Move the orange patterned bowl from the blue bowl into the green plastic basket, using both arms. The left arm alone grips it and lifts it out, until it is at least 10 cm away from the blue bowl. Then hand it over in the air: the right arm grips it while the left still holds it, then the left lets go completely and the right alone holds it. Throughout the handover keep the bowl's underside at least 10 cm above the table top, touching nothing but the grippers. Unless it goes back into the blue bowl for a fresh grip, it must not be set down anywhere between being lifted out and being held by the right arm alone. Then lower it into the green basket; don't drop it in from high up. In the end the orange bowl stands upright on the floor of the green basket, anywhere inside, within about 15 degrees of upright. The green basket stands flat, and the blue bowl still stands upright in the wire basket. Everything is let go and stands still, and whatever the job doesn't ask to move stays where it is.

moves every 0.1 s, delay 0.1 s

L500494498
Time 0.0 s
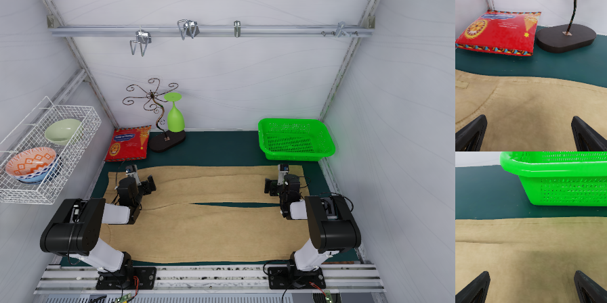C549 R559705383492550586600506506091 L401701382482541590597494522091

L501488495
L501473491500499499500
L502460487500498499500
L502448482499497499493
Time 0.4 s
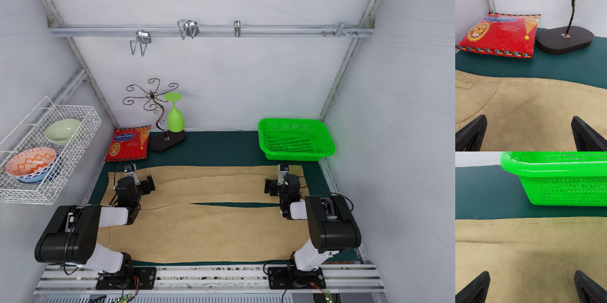C549 R559705383492550586600506506091 L402694379483540590597494521091

L502443479497496499493
L500444474494495498493
L500448471491495498500
L499453468489494498494
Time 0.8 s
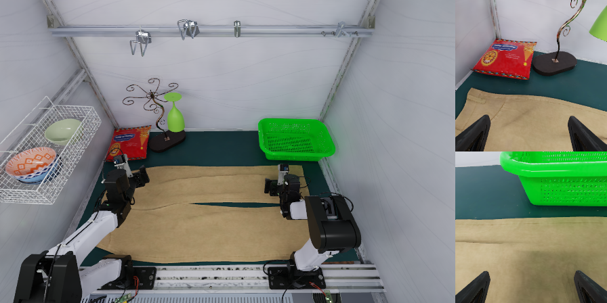C549 R559705383492550586600506506091 L403669375482534592597491523082

L499455467488494499495
L499454466488494499494
L498452466489494499500
L498450465490494499494
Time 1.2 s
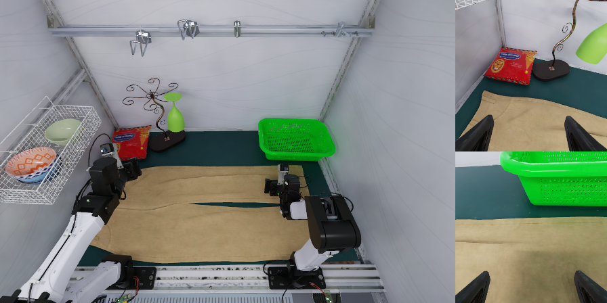C549 R559705383492550586600506506091 L405648367480538590596490526075

L497449465491494499495
L496448464491493499494
L494450465491492499500
L488454464490490498493
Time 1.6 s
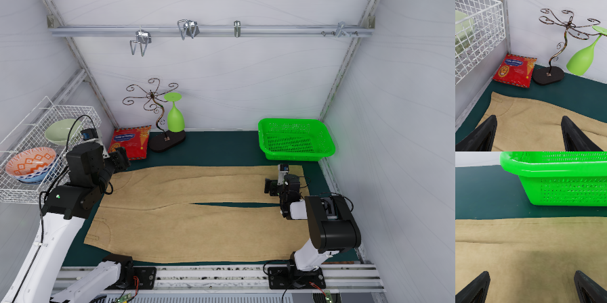C549 R559705383492550586600506506091 L406625359478539589595488529068

L481457462490487497494
L469466459489483496492
L460474457489479494494
L453491459488477494492
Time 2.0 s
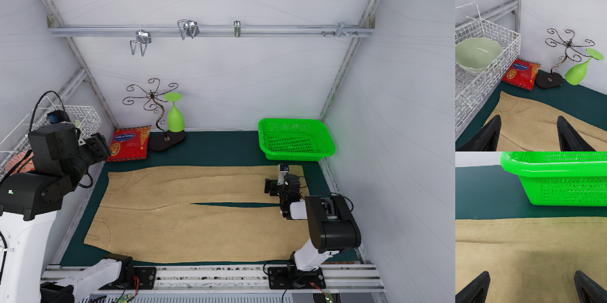C549 R559705383492550586600506506091 L401608350471541586591484538059

L454502463488479493495
L463510471489484493500
L466512476491486492500
L468512480493487492500
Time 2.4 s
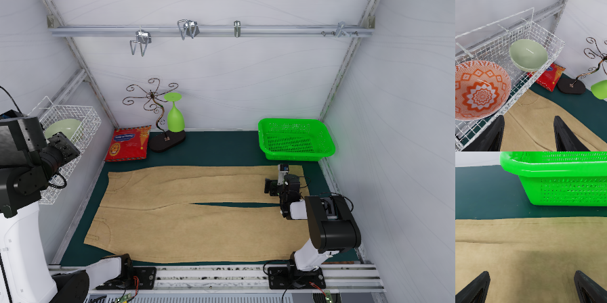C549 R559705383492550586600506506091 L385604340453549573577482561053

L470510482495488493500
L470508483496489494493
L471507485497490494493
L473506487497491495500
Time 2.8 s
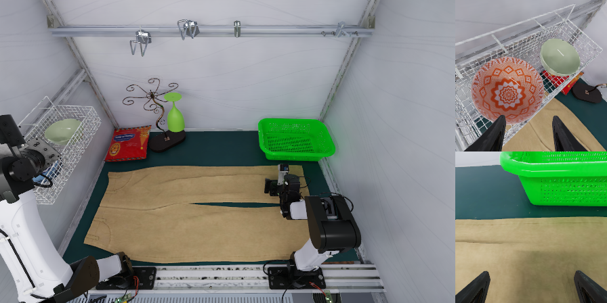C549 R559705383492550586600506506091 L372608335445557561563480575049

L479504489498493496500
L484502491498495497500
L486502491498495497500
L491501493498497498500
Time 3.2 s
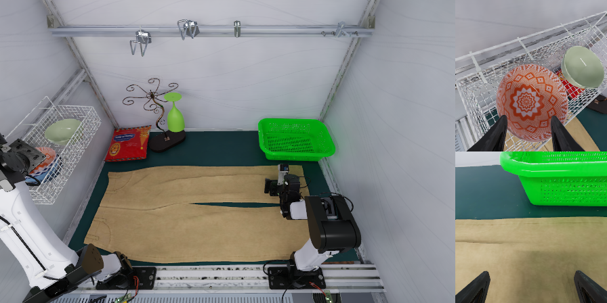C549 R559705383492550586600506506091 L364609331442561554553479582047

L493502494498497498500
L494501494498497498500
L492501494499497499500
L494501494499497499500
